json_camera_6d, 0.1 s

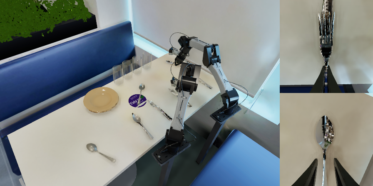R 313 -251 1494, -29 55 78, 48 -62 62, 42. L 289 27 1215, 0 72 69, 80 -42 44, 7. Camera 901, 0 -71 -71
{"right": {"position": [0.313, -0.251, 1.494], "rotation": [-0.827, -0.556, 0.084, 0.481, -0.622, 0.618], "gripper": 0.042}, "left": {"position": [0.289, 0.027, 1.215], "rotation": [-0.604, -0.554, 0.572, 0.797, -0.419, 0.436], "gripper": 0.007}}

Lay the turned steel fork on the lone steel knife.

{"right": {"position": [0.313, -0.251, 1.494], "rotation": [-0.827, -0.556, 0.085, 0.481, -0.621, 0.618], "gripper": 0.040}, "left": {"position": [0.289, 0.026, 1.212], "rotation": [-0.606, -0.552, 0.573, 0.795, -0.422, 0.435], "gripper": 0.000}}
